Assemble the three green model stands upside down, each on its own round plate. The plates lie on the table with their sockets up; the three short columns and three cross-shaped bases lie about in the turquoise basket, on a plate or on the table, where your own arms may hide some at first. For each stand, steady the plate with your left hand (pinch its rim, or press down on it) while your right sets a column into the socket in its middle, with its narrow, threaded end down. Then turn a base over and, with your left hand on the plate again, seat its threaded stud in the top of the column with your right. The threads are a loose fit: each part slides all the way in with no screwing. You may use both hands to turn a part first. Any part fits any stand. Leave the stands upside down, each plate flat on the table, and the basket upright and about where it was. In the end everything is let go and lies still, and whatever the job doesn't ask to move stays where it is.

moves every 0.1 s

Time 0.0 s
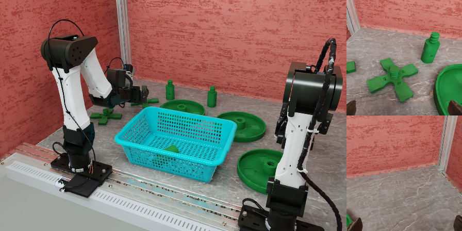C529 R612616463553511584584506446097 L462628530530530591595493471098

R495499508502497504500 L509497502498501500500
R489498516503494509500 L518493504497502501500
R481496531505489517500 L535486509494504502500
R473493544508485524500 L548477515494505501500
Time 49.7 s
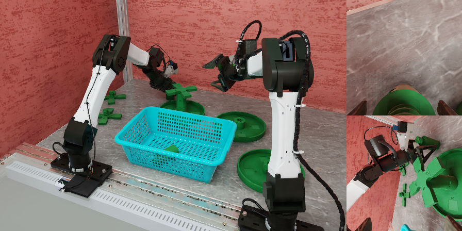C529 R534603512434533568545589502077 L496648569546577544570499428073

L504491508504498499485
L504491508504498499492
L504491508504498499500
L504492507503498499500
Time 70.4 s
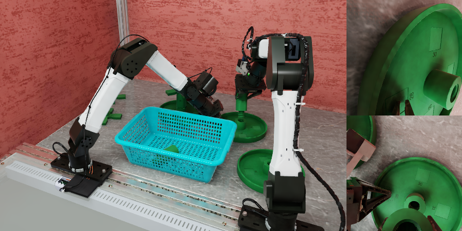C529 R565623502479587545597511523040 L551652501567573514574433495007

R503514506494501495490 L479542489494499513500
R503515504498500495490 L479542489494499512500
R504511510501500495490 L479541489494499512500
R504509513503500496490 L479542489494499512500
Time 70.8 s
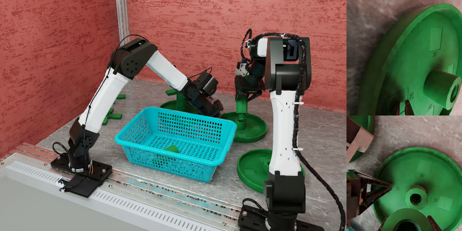C529 R565625500480591537597512522040 L551652501567573514574433495007

R504507515504500496490 L479542489494499513500
R504506516504500496490 L479542489494499513500
R503506516505500496490 L479542489494499512500
R503504516505500496490 L479542489494499512500
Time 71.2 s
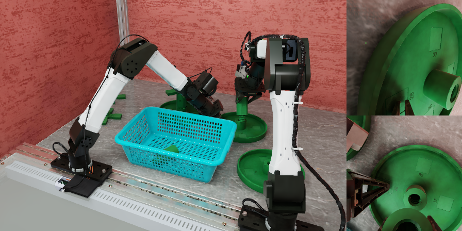C529 R565627500481591536597511522040 L551652501567573514574433495007

R502498514506500497490 L479542489494499512500
R502496511505500498490 L479542489493499513500
R501496507504500499490 L479542489494499513500
R501497504 L479542489494499512500
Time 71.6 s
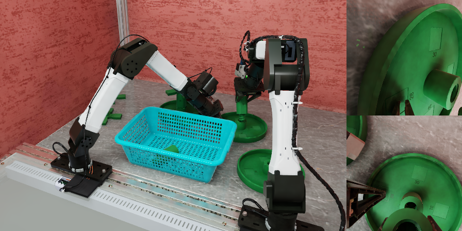C529 R566627503484590540597508522040 L551652501567573514574433495007

R500498502 L479541489494499512500
L479541489494499512500
L479542489494499512500
L479542489494499512500
L479542489494499513500
L478542488493499513500
R500499502501499499490 L479542489494499513500
R501500505504498499490 L479541489494499512500
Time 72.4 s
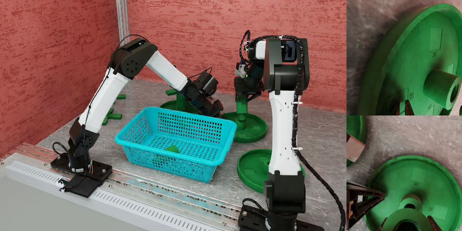C529 R566627504484590541597507522040 L551652501567573514574433495007

R501501505503498499490 L480541489494499512500
R501503504503499499490 L479541489494499512500
R501508501 L479542489494499512500
R501512500 L479542489494499512500
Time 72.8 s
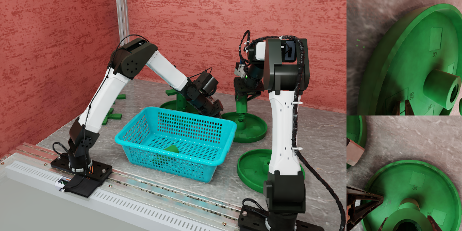C529 R566627505484589543597506524040 L551652501567573514574433495007

R501512499 L479542489494499513500
R501509500 L479542488494499513500
R501506500 L479542489494499513500
R501505500 L479541489494499512500
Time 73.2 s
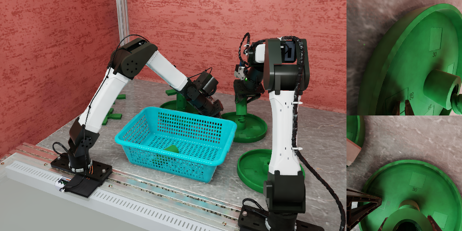C529 R566629505484588544597506524040 L551652501567573514574433495007

R501505498 L479541489494499512500
R501505498 L479541489494499512500
R501505498 L479542489494499512500
R501504498 L479542489494499512500
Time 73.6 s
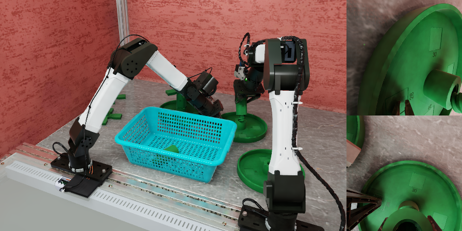C529 R566629506484588545597506524040 L551652501567573514574433495007

R500504497 L479542489494499513500
R500504497 L479542489493499513500
R500504496 L479542489494499513500
R500503495 L479541489494499512500
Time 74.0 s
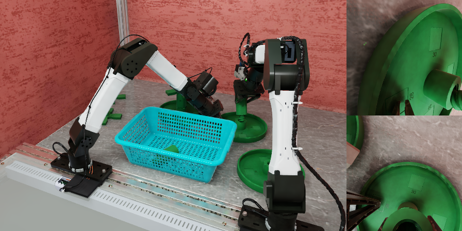C529 R566629506484588545597505524040 L551652501567573514574433495007

R500503495 L479541489494499512500
R496505496 L479541489494499512500
R492507497 L479541489494499512500
R493508498 L479542489494499512500
R493509498 L479542489494499512500
R500509498497500500490 L479542489494499513500
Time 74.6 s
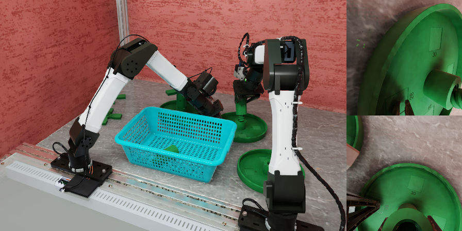C529 R566630507485587546597504524040 L551652501567573514574433495007

R507509498496500501490 L478542489493499513500
R507509498496499501490 L479542489494499513500
R504508498496499501490 L479541489494499512500
R500509498496500501490 L479541489494499512500
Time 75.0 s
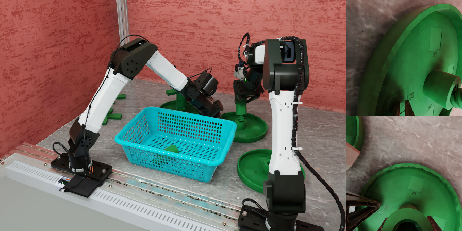C529 R566630507484587546597504525040 L551652501567573514574433495007

R495509498496500501490 L479541489494499512500
R497510498496500500490 L479542489494499512500
R499511499496500500490 L479542489494499512500
R500512500498501501490 L479542489494499513500
R500512501500501501490 L478542488493499513500
R500512498505501501490 L479542489494499513500
R500510494509500502490 L479541489494499512500
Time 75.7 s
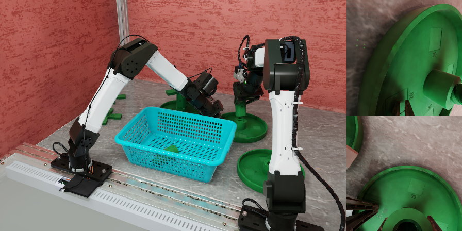C529 R566631507484585550597503525040 L552652501567573514574433495006

R501506491513500502490 L479541489494499512500
R500506492514500503490 L479541489494499512500
R499508491514500503490 L479541489494499512500
R500509491513500504490 L478542489494499513500
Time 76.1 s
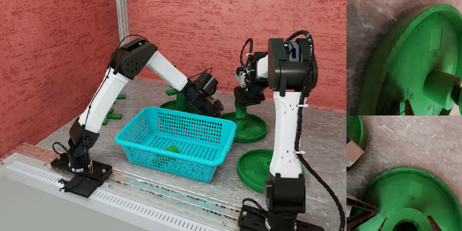C529 R566632504484575564597498526040 L552652501567573513574433495006

R500510491512500504490 L478541489494499513500
R500509491510500504490 L478541490494499513500
R499509492504500504490 L478541490494498513500
R499509493499500503490 L478541490494498513500
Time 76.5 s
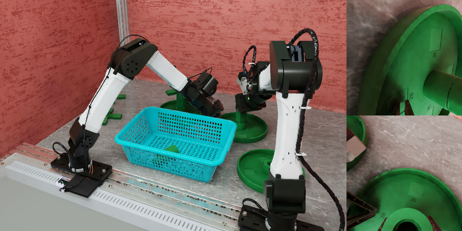C529 R566634501483567572597497526040 L552652500567573513574433495006

R499516489493500503490 L478541490494498513500
R499522485491500503490 L478541490494498513500
R498521485491500503490 L478541490494498513500
R498521486490500503490 L478541490494498513500
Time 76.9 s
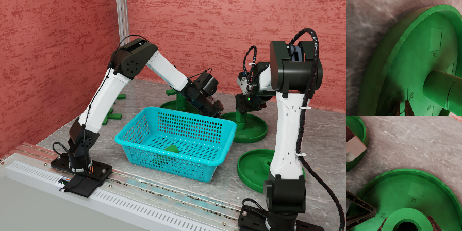C529 R566634501483567572597497526040 L552652500567573513574433495006

R498521486490501503490 L478541491494498513500
R499521486490501503490 L478541490494498513500
R499520486490500503490 L478541490494498513500
R499521486490501503490 L478541490494498513500
R499519487491500503490 L478541490494498513500
R498519488491500502490 L478541490494498513500
R498519488491500502490 L478541490494498513500
